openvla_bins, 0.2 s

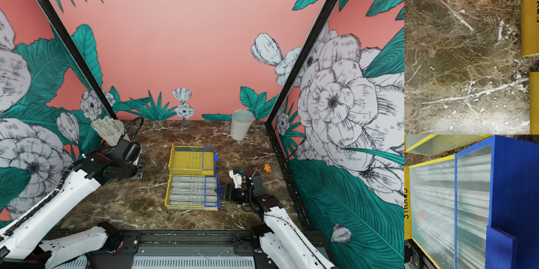R 84 270 696, -74 14 66, 62 52 59, 45. L -278 163 660, 1 27 96, 100 4 -2, 36. Camera 799, 1 -64 -77

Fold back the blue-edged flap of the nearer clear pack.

117 116 113 126 150 109 106 128 128 128 128 128 128 95
